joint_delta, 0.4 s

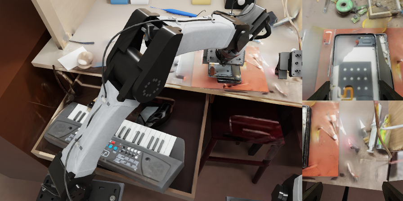R joints -16 92 58 -26 -8 -14, 375 -315 91, 51 0 -86, 0 -100 0, 91. L joints -44 139 116 -38 -25 -36, 464 -121 54, 61 1 -79, -1 -100 -2, 73. Camera -85 -5 560, 57 14 -81, 14 -99 -8

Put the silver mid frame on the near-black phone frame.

R500500500500500500501 L492502511498479493489
